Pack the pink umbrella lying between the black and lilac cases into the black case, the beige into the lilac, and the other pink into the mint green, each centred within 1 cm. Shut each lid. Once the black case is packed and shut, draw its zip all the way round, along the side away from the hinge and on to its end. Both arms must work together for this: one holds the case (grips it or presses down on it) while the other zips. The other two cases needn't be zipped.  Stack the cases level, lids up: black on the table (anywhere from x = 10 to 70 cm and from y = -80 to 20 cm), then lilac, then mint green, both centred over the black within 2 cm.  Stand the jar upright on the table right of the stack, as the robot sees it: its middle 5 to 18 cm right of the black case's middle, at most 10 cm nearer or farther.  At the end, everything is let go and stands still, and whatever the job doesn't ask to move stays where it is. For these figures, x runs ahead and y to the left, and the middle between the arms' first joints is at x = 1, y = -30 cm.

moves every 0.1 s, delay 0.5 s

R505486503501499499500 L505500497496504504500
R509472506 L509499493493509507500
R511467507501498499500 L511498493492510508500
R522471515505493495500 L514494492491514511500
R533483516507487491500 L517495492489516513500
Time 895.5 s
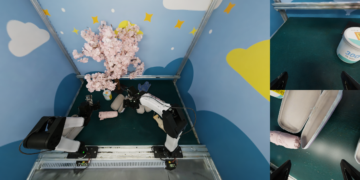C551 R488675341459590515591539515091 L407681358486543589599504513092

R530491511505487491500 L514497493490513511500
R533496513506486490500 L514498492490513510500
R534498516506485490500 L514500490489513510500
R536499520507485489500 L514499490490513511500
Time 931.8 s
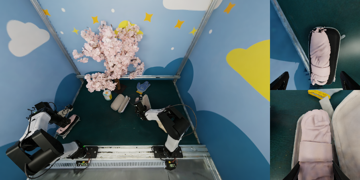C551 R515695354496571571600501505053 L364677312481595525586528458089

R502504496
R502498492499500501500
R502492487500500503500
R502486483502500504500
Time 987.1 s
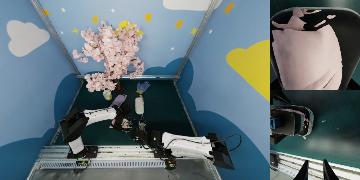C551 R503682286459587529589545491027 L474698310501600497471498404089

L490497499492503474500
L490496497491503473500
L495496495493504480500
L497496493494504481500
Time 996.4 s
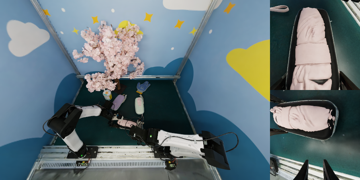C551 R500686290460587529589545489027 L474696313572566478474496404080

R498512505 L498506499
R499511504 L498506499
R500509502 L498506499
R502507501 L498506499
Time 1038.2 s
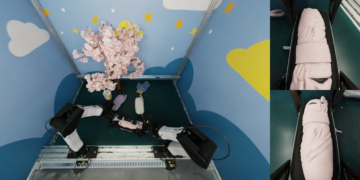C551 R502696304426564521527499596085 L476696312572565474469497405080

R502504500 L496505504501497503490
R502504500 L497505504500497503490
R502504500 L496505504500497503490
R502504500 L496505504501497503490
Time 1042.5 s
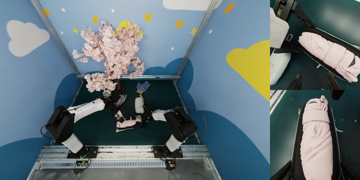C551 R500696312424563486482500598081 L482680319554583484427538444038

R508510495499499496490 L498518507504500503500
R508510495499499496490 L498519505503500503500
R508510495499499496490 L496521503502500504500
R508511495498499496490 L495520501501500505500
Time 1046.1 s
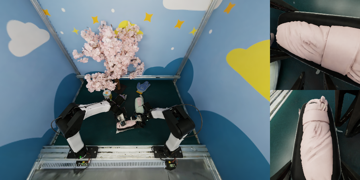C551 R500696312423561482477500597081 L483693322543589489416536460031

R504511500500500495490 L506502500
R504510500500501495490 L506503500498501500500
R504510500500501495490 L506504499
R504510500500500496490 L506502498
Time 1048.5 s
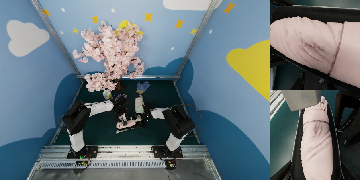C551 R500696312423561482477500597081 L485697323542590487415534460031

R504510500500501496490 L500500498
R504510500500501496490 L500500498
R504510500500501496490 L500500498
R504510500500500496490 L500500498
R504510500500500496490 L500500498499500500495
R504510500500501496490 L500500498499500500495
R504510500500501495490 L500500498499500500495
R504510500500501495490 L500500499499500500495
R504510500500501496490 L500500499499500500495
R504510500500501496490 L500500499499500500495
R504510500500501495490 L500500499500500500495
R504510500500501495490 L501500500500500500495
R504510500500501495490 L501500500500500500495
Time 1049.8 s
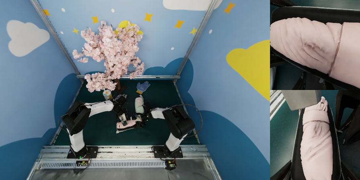C551 R500696312423561482477500597081 L485697323541590486415533460026

R504510500500501496490 L500500500500500500495
R504510500500501496490 L501500500500501500495
R504510500500501495490 L501499501500501500495
R504510500500501495490 L501499501501501499495
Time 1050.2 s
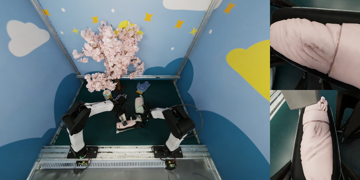C551 R500696312423561482477500597081 L485697323541590486415533460021

R504510500500501496490 L502499501501501499495
R505510500500501496490 L502499501502501499495
R504510500500501495490 L503498502502501499495
R504510500500501495490 L503498502502501498495
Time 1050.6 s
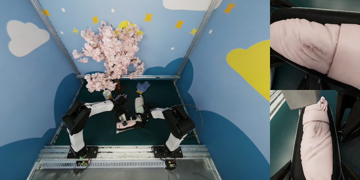C551 R500696312423561482477500597081 L485697323541590485414532459016

R505510500500501495490 L503498502502501498495
R504510500500501496490 L503498502502501498495
R504510500500501496490 L503498502502501498495
R504510501500501495490 L503498502502501498509
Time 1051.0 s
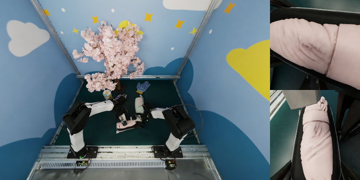C551 R500696312423561482477500597081 L485697322540590484414531459011

R504510500500501495490 L503499502
R504510500500501496490 L503498502
R505510500500501496490 L502499502
R504510500500501496490 L502499502
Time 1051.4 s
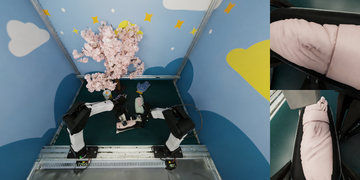C551 R500696312423561482477500597081 L485697322540590484414531459010

R504510500500501496490 L503498502
R504510500500501495490 L503498502
R505510500500501495490 L502498502
R505510500500501496490 L496499501502499499500
R504510500500501496490 L490499499502498499500
R504510500500501496490 L484499498503496498500
R505510501500501496490 L479498497503495498500
R505510501500501495490 L474499496502494500500
R506510502500502495490 L470499497502494501500
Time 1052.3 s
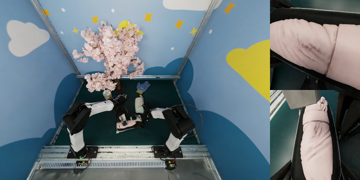C551 R500696312423561482477500597081 L485697322540590485414531460010

R507510504499503495490 L467499498503493502500
R508510505499503495490 L465499497503493503500
R509510506499504494490 L463500497503492504500
R510511506499505494490 L462501497503492504500
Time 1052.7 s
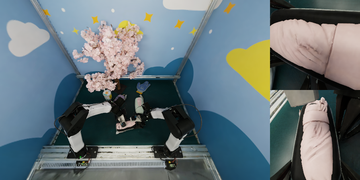C551 R499696311423561480475500597081 L484697321546588488417538460010

R511511508499505493490 L461502496503492505500
R512511508499506493490 L461502496503492505500
R513511508499506492490 L463503494501490507500
R513511508499506492490 L465504493498489508500
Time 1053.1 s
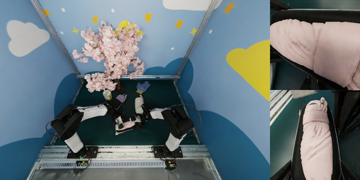C551 R498696310423560479472499596081 L480696319551586493420544459010

R513511508498506492490 L469504493494484508500
R513511508498506492490 L472505493490479508500
R513511508498507492490 L475505493488475508500
R513511509498507492490 L475505492486472509500
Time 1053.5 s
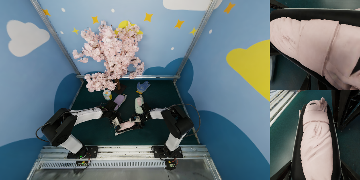C551 R497695310423559478471498596081 L474696317555584498424549457010

R513511510498508492490 L475505492485470510500
R513511510498508491490 L476506492485469511500
R513511511498509491490 L477506491486469512500
R514511512498509491490 L477506490486468512500
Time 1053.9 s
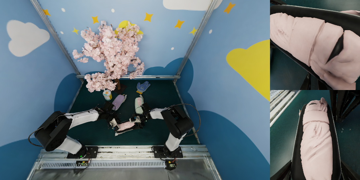C551 R497695309423559477470497595081 L470695315555584501429547447010

R513511512498509491490 L478506488486468511500
R513511513498509491490 L479507487486469511500
R513511515499509491490 L480507486486469511500
R513511516500510491490 L481507486487469510500
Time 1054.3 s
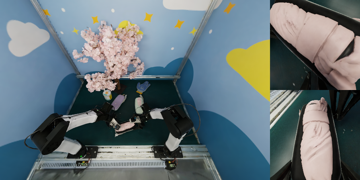C551 R497695309423559476469497595081 L468695314554584503442539428010

R513511517500510491490 L482506483487468510500
R512511518501510491490 L483506480488469510500
R512511520501510491490 L484507478490471510500
R511510521502511491490 L485507475491473510500
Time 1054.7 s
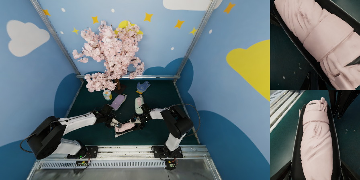C551 R497695307423558475468499595081 L467695312550587507461529413010

R511511522502511491490 L487508473491475509500
R511510524502512491490 L489508472491477508500
R511510524502512491490 L490509471489481505500
R510510525503512491490 L490510471488484504500
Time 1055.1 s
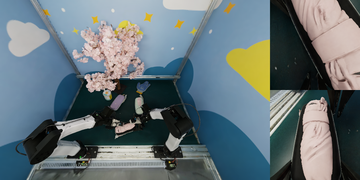C551 R498696306423558473467500594081 L466695310544589513485522404010

R510510526503512492490 L491510472487488502500
R510510527503512492490 L492510473487490502500
R509510527503512492490 L492510472486492502500
R509510527503512492490 L493510472486492501500
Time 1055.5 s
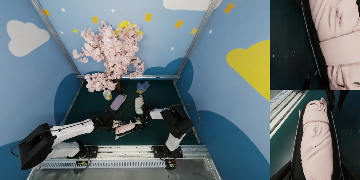C551 R498696305424558472466501594081 L466695308536590523508521403009

R509509527503512492490 L494510471485491501500
R509509527503512492490 L495510470484489500500
R509509528503512492490 L496510468482486499500
R509509528504512492490 L498510467481483498500
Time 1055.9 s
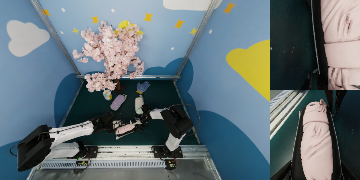C551 R498696305424558471466502594081 L466695306534590526524518405009

R509509528504512492490 L499510466479482497500
R509509529504513492490 L500510466479481496500
R509509529504513492490 L502510466478481496500
R508509530504513492490 L504510465477480495495
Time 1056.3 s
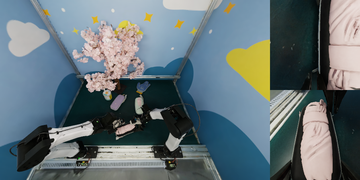C551 R498696304424558471466502594081 L466695305533591526537513408008

R508510530504513492490 L507509465477480494495
R508509530504513492490 L508509466476479494500
R508509531504513492490 L510508466478485495500
R508509531505513492490 L514508466480491495500
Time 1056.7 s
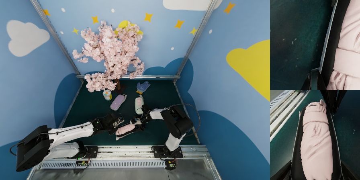C551 R499696304424558470465502594081 L466695304531591527557505418008

R508510532505513492490 L518505468483496495500
R507510533505513492490 L520505469483499494500
R507510534506513492490 L519505469484502494500
R506510534506514492490 L519504469485504493500
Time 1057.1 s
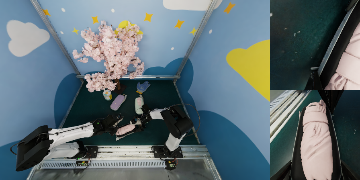C551 R499696303424558470465503594081 L465696302529592526575495434000

R506510534506513492490 L519504470486505493500
R506510535507513492490 L519504470486506493500
R506510535507513492490 L519504470486507493500
R506510535507513492490 L519504470486507493500
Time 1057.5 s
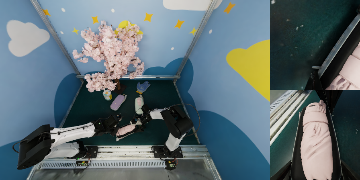C551 R499696303424557469465504593081 L465696301525593525582493443000

R506509535507513492490 L519504470486507493500
R506510535507513492490 L519504470486507493500
R506510535507513492490 L517491469490506487500
R506509535507513492490 L516477468493505480500
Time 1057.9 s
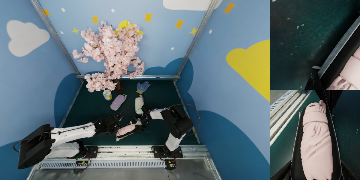C551 R499696303424557468465505593081 L465696301525594525583493445000

R506510536507514492490 L514476467497511481507
R505509536507514492490 L516477473501517484507
R506510536508513492490 L519481485506520488510
R506510533508511492490 L514483500514519492508
R507510524506508492490 L499488512522515497509
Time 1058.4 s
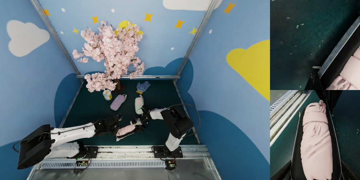C551 R499696302424557468464505593081 L465696300526593525583491446000

R508510520505507492490 L493491516525514500506
R508510518505506492490 L490492518527513501509
R508510517505506492490 L490492520528512502506
R508510517505505492490 L491493523524506502500
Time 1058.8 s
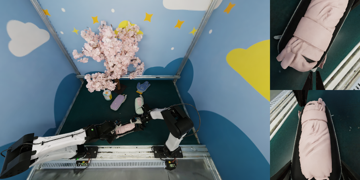C551 R499696306423558473470504595081 L468691286543590511569475432006

R509510516505505492490 L491493524523504502507
R509510516505505492490 L490494525523503503507
R509510516505505493490 L489495523523503503500
R508510515505505493490 L488494523524504503506
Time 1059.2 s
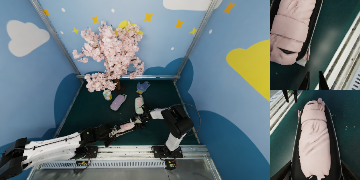C551 R498696308423558475472504596081 L467690282549586510551480416016

R508509512504504493490 L488494523524504503506
R507509509503503493490 L488494523523503503500
R507509508503503493490 L490495525520499503500
R507509508503503493490 L492496526517495503500
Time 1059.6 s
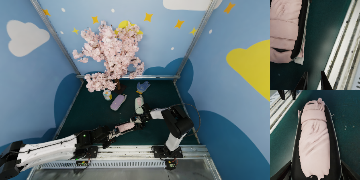C551 R499696308423559476473503596081 L466689280553584512538489408022

R507509508503503493490 L493496527515493503500
R507509508503503493490 L494496527514492502500
R507509508503503493490 L494496528513491502500
R507509508503503493490 L494495528513490501500
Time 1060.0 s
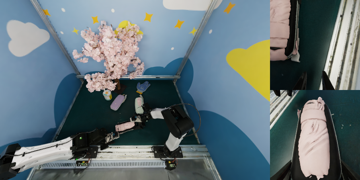C551 R499696310423559478474503597081 L464689278555582514526498404026

R507509508503502493490 L495495525512491501500
R507509507503502494490 L496495523511491501500
R507509507503502494490 L497497519509493501500
R507509506503502494490 L497498515506494501500
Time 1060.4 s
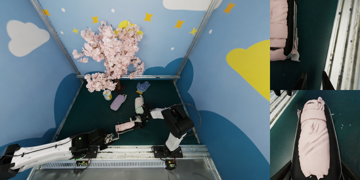C551 R499696310423559478474503597081 L464689278555582514523501403026

R507509506503502494490 L498499511504496501500
R507509506503502494490 L498500506502497501500
R507509506503502494490
R507509506503502494490
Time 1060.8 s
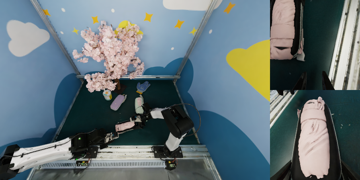C551 R499696310423560478474503597081 L463688281554581521526508404026

R507509506503502494490
R507509506503502494490 L501500498
R507509506503502494490 L501500498
R507509506503502494490 L501500498
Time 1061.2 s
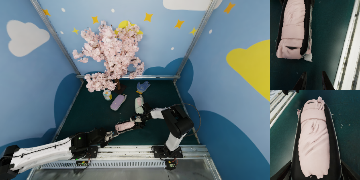C551 R499696310423560478474502597081 L462688285553581527531512406026

R507509506503502494490
R505509504503502494490
R503509502503501494490
R502509501503500494490
R502509501503500494490
R503509502503501494490
R503509502503501494490
R504509502503501494490
R504509502503501494490
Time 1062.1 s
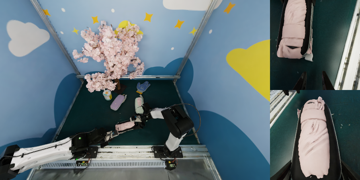C551 R499696310423560478475503597081 L462688285552581528531513406026

R504509502503501494490
R504509502503501494490
R504509502503501494490
R504509502503501494490 L497499512504507503500
R504509502503501494490 L493499524507513506500
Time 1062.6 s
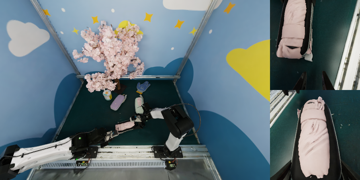C551 R499696310423560478475503597081 L462688285552581528531512406026

R504509502503501494490 L492498534509518509500
R504509502503501494490 L496495534511524509500
R504509502503501494490 L501492529512529508500
R504509502503501494490 L502492526512531507500
R504509502503501494490 L504492521513532505500
R504509502503501494490 L504493517512532503500
R504509502503501494490 L504495513512532502500
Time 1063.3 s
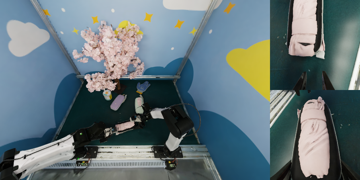C551 R499696310423560478475503597080 L458689293546584529526518405026

R504509502503501494490 L505495511511531502500
R504509502503501494490 L506495510511531501500
R504509502503501494490 L507494510511530501500
R504509502503501494490 L507494510511530501500
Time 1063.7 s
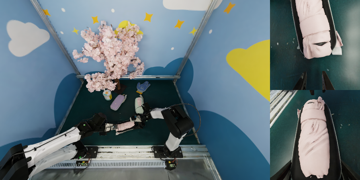C551 R499696310423560478475503597080 L457689302544586526502528404026

R504509502503501494490 L507495509511530501500
R504509502503500494490 L508496509511529501500
R504509502503501494490 L508497509511528501500
R504509502503501494490 L507496505508521500500
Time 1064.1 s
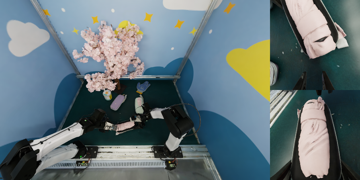C551 R499696310423560478475503597080 L456689307547586521476536410026

R504509502503500494490 L507496505507519500500
R504509502503500494490 L507496505507518500500
R504509502503501494490 L507498505506517500500
R504509501503501494490 L506498505506517500500
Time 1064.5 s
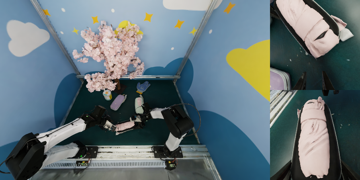C551 R499696310423560478475503597080 L458689311549585518453543423026

R504509502503501494490 L507497505506517500500
R504509502503500494490 L507497505506518500500
R504509501503500494490 L505497502504514500500
R504509502503500494490 L503499499501509500500
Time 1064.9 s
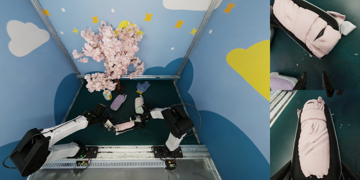C551 R499696310423560478475503597080 L460688313550585516439548437026

R504509501503500494490 L501499497499505499500
R504509501503501494490 L501500496498503499500
R504509502503501494490 L501500496498503499500
R504509501503500494490 L500500496497502499500
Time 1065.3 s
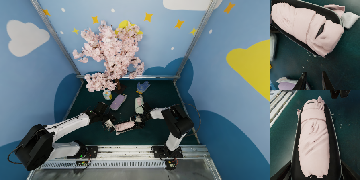C551 R499696310423560478475503597080 L461688316551585515430551450026

R504509501503500494490 L500500496497502499500
R504509501503500494490 L500500497
R504509501503500494490 L500500497
R504509501503500494490
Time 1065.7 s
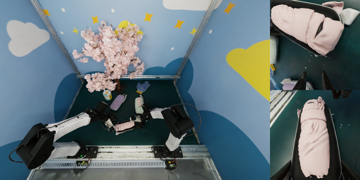C551 R499696310423560478475503597080 L462688316552584514427552455026

R504509501503500494490
R504509501503500494490
R504509501503500494490
R504509501503500494490
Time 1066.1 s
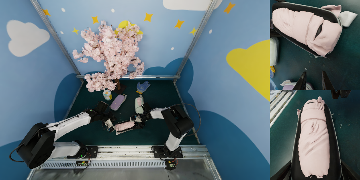C551 R499696310423560478475503597080 L462688316553584512427552455026

R504509501503500494490 L504502503499500501500
R504509501503500494490 L508504504498501501500
R504509501503500494490 L510505505497502502500
R504509501503500494490 L507504502
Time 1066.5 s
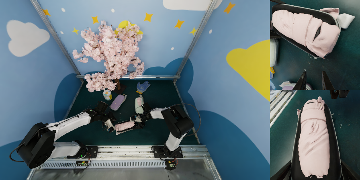C551 R499696310423560478475503597080 L462688315553584511427551455026

R504509501503500494490 L507504500
R504509501503500494490 L508504498498502501500
R504509501503500494490 L509505499498502502500
R504509501503500494490 L510505500497502502500
R504509501503500494490 L509504500498502501500
